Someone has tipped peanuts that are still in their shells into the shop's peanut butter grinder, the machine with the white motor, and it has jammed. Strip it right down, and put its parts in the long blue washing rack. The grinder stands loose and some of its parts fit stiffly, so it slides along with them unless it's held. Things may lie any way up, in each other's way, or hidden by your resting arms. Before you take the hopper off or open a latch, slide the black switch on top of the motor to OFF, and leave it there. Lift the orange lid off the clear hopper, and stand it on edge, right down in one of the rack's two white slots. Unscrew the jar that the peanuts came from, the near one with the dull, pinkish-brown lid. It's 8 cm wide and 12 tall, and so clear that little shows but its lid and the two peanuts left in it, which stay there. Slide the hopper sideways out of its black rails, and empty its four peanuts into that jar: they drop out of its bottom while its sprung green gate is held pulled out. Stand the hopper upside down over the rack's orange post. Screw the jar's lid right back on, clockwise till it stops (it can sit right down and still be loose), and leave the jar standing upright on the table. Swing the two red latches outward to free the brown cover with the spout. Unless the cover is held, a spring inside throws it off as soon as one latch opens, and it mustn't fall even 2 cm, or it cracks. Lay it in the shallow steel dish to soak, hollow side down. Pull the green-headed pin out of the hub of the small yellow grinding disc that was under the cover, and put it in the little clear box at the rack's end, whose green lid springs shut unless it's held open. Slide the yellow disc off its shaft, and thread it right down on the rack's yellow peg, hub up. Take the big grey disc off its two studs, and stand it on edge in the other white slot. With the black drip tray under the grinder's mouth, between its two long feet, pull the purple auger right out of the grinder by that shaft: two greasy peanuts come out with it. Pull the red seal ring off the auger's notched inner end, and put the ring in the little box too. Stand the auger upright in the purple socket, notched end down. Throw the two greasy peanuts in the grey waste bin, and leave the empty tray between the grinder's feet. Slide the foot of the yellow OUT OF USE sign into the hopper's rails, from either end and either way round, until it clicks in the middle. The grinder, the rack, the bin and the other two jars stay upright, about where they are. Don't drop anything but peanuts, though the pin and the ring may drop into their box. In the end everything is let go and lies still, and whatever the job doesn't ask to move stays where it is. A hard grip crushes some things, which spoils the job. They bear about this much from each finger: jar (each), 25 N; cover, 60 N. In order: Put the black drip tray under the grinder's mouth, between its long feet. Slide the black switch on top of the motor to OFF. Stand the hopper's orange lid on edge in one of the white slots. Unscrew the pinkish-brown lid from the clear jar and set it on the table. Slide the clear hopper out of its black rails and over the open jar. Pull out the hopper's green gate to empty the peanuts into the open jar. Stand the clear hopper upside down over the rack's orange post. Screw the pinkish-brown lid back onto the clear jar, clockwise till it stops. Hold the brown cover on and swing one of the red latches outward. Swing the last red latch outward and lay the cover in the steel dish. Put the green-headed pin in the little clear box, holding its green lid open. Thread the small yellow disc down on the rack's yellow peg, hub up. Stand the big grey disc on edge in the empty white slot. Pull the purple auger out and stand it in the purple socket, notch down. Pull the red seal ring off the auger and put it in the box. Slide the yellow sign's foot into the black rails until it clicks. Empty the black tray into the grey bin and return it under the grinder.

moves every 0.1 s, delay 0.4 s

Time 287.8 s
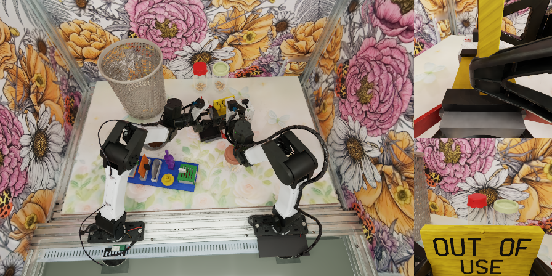C559 R517694402469498595595501531088 L509707398593521530531500405056

R501501501499501500509 L501500500500500500522
R501501500499501500507 L500499502499499499516
L496497509498496499500
L496497509497496499500
